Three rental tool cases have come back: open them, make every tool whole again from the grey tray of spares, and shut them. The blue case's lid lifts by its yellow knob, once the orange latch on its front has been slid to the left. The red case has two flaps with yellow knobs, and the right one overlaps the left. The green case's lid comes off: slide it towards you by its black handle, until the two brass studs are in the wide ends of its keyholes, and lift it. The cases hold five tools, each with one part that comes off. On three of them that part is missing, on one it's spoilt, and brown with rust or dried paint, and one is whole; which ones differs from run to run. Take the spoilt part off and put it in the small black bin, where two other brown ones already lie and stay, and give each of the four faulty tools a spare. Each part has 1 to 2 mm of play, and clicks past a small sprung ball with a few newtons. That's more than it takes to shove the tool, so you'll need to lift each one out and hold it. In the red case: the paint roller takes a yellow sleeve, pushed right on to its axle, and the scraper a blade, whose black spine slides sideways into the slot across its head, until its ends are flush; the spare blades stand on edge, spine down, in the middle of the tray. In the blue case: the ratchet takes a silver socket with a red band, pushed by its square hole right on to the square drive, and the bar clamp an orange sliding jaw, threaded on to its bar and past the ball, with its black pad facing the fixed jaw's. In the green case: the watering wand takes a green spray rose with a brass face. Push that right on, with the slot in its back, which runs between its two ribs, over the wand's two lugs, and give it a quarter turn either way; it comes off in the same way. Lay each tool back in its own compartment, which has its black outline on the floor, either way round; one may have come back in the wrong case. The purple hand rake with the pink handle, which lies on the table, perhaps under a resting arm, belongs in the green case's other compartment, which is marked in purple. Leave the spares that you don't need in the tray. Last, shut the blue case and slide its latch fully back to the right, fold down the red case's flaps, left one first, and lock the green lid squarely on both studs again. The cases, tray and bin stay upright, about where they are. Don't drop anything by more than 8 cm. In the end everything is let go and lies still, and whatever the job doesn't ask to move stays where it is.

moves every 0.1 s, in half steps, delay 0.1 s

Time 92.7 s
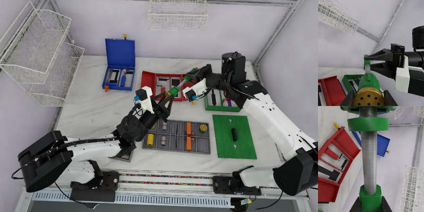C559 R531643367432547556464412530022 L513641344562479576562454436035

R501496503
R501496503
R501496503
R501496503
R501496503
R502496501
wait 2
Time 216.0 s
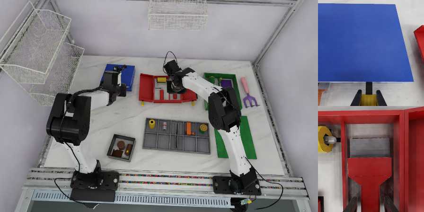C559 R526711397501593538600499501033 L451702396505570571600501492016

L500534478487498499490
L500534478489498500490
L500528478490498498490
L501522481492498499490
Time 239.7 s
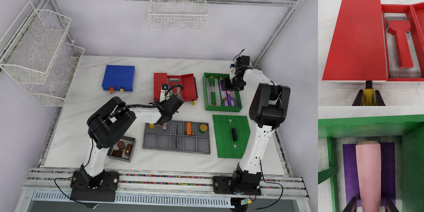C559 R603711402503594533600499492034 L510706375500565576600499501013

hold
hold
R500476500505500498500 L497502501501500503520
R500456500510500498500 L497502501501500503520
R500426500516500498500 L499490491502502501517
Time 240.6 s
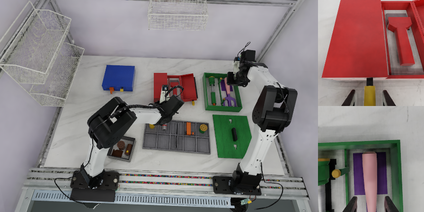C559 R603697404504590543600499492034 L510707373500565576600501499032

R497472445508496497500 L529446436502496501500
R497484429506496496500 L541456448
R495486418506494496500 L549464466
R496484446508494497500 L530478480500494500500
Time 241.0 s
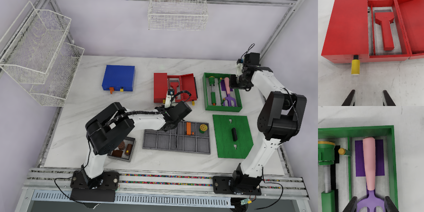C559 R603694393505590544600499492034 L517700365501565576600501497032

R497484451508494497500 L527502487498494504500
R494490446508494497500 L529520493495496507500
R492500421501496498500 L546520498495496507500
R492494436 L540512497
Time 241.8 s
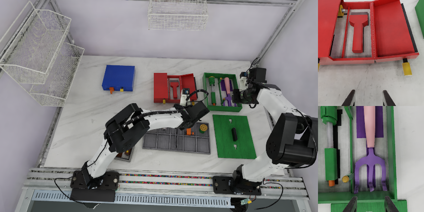C559 R601692370505590544600498493034 L534701366501565576600502497032

R495502444503494497500 L540516503498498504500
R492512440502494496500 L550510510500498500500
R493522419 L572508519504498495500
R494514437 L558510511
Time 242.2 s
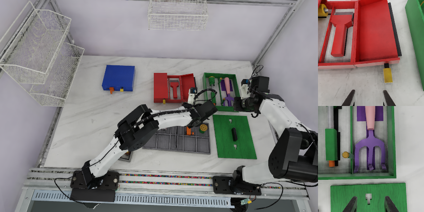C559 R600692360505589544600497494034 L544703369502565576600501497032

R494516437 L527510498
R492526432499494497500 L501508492
R490536420496494498500 L490502492
R492526440497494497500 L493500495
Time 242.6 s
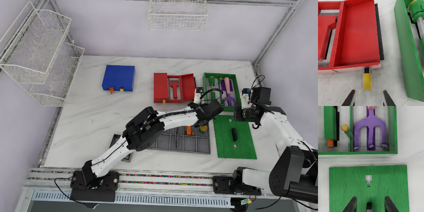C559 R599694349505589545600497494034 L550705370503564576600500496032

R494526448 L493500495
R493528454 L495500496
R494532452496498498500 L497498497
R495526459 L500498496
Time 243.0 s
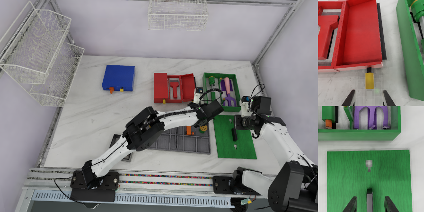C559 R599697341506589544600496495034 L550705370502565576600501497032

R497522466 L502498496
R497520471
R497520475
R497520475
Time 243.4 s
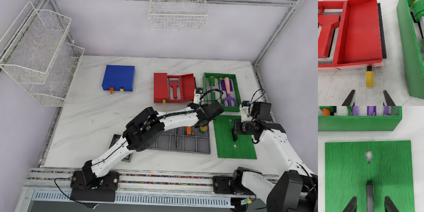C559 R598698337506589545600496494034 L550705370501564577600501498032

R496522472
R496522472
R494520478
R496516483
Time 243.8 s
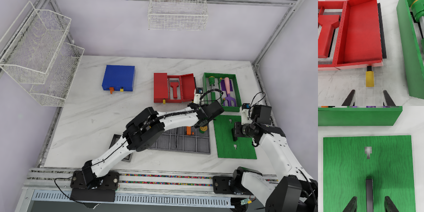C559 R598699334506589545600496494034 L550705370501564577600501498032

R495514487
R496514488
R496514488
R496514488
R496512490
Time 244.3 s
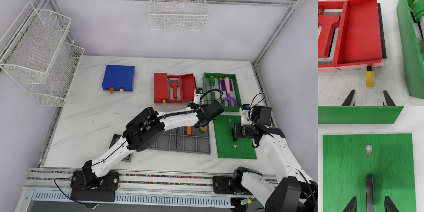C559 R598700333506589545600496495034 L550705370501564577600501498032

R498508495
hold
hold
hold
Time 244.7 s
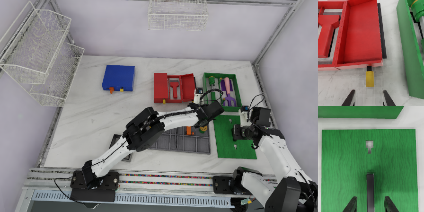C559 R598701332506590543600496496034 L550705370501564577600501498032

hold
R499514502490502502500 L500516520501498498500
R501528503483500504500 L498532540501494498500
R502546501474500506500 L500534541501494498500
R504546506472502506500 L495532537498494499500
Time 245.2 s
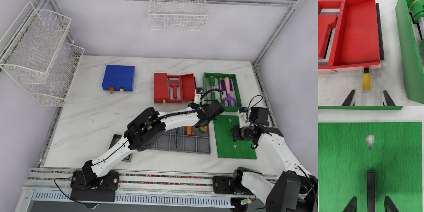C559 R598706331504593537600497496034 L551707372501564577600500499032

R505530515479502504500 L493518523
R506518518486500503500 L500502511
R506504518
R504496517
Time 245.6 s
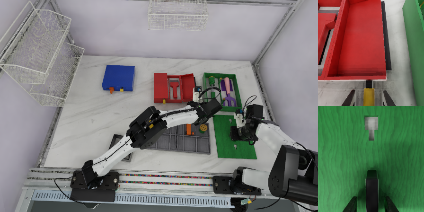C559 R597712330501597523600500497034 L550710375499564577600500501032

R505494515 L502504501
R504494512 L502504501
R504494512 L500504500497502501492
R504494512 L500508500497502501492
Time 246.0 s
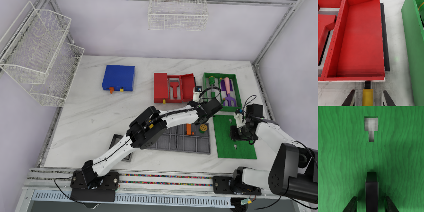C559 R597712330501597523600500497034 L550709376499564577600499501030

R504496510 L498508499497502501472
R501498507 L498508499499502502476
L500506500499502502489
L500506500497502501488
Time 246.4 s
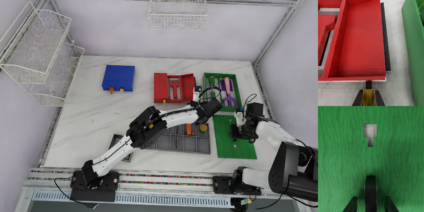C559 R598712332501597523600500497034 L550709376499564577600500501013

L500506500499502502488
L494488498
L489468495
L480452496
L471436497497504503490
L460422498497504501490
L452408502500502496490
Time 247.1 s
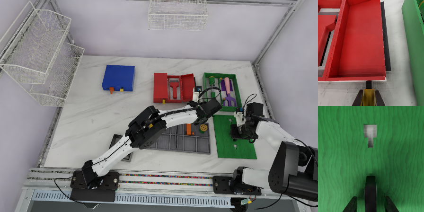C559 R598712332501597523600500497034 L549708375500565576600501499013

L441410506503500493490
L433420509505498493490
L426442512506496496490
L421458517507494499490
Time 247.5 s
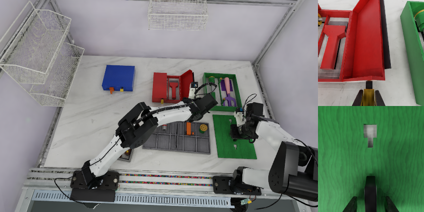C559 R598712332501597523600500497034 L544700374505565575600497496013

L417478517506492500490
L410494519507492505490
L407516520505490509490
L410534519504490512490
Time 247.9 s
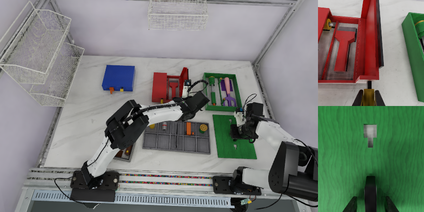C559 R598712332501597523600500497034 L537695374510563577599490495013

L421542519501490513490
L424552516497490518490
L425562514493490521490
L422568511492488525490
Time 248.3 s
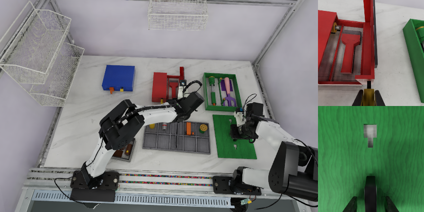C559 R598712332501597523600500497034 L534695375512559579599487495013

L418572509488488528490
L416578509488488530490
L413582505485488531490
L410586504484488532490
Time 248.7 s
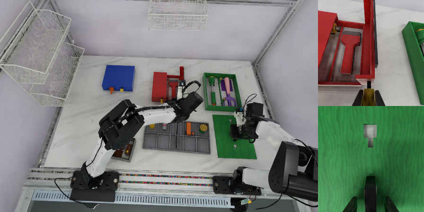C559 R598712332501597523600500497034 L534695375513558580599485494013

L408590503484488534490
L408590503484488534490
L409590501483488536490
L410590502481488535490
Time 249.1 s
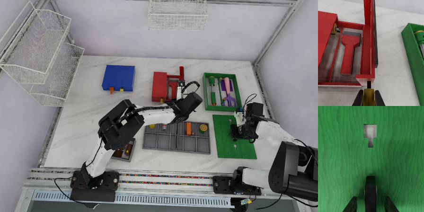C559 R598712332501597523600500497034 L534695376514556581598483494013

L410590502481488535490
L410590502481488535490
L410590502481488535490
L411590500481488535490
L411590500481488535490
L411590500481488535490
L411590500481488535490
L411590500481488535490
L411590500481488535490
L411590500481488535490
L411590500481488535490
L500500500500500500490
hold
L495504502
L493506501
L488502504499500502490
L483500504500502500490
L474502504
L465504505
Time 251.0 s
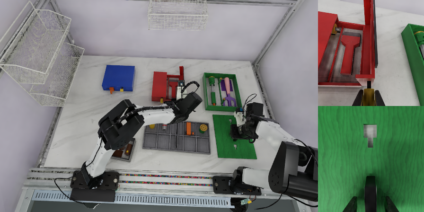C559 R598712332501597523600500497034 L534695376515556582598483494013

L455506505
L455508505
L461508505
L466510503
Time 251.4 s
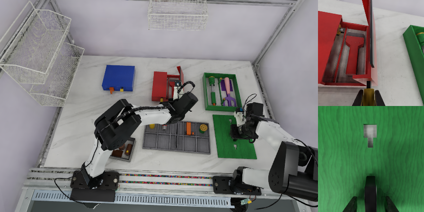C559 R598712332501597523600500497034 L531695376516555582598481494013

L469512502
L469516502498498504490
L471516503
L474516500497498503490
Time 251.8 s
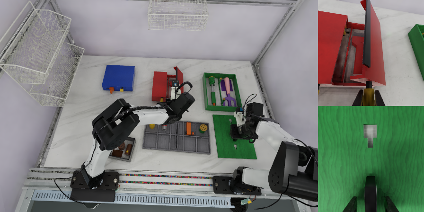C559 R598712332501597523600500497034 L527696376514556582599484494013

L481510499
L490502498
L494500498
L495498496
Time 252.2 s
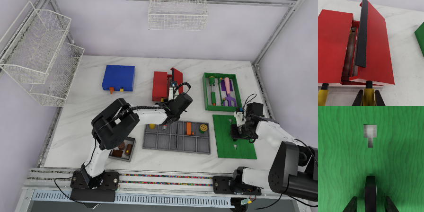C559 R598712332501597523600500497034 L524698377512556582599487495013

L497498497
L497496497
L501494498
L502494496
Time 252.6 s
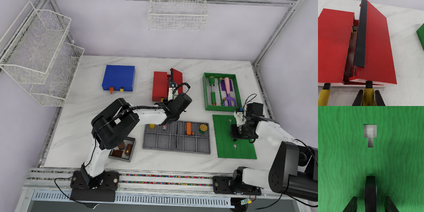C559 R598712332501597523600500497034 L523699377511557582599487495013

L503492497
L503492497
L503490497
L503490497
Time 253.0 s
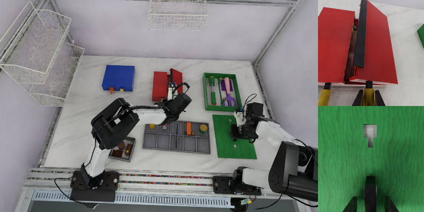C559 R598712332501597523600500497034 L523699377511557581599487495013

L503492497
L501494498
L500494500
L498494499
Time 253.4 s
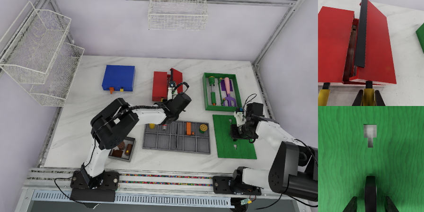C559 R598712332501597523600500497034 L523698377513557581599485495013

R500500500500500500466 L497498503503500499490
R500500500500500500466 L493502506505502498490
R500500500500500500486 L489514506
R500500500500500500489 L487518505
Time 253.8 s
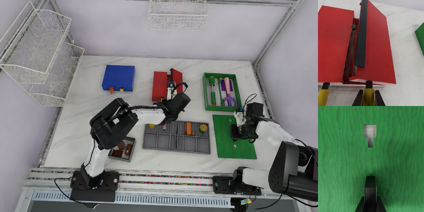C559 R598712332501597523600500497012 L523699377514557581598483495013

R500500500500500500489 L493512506
R500500500500500500489 L495510507
L496510505504498502490
L494514504
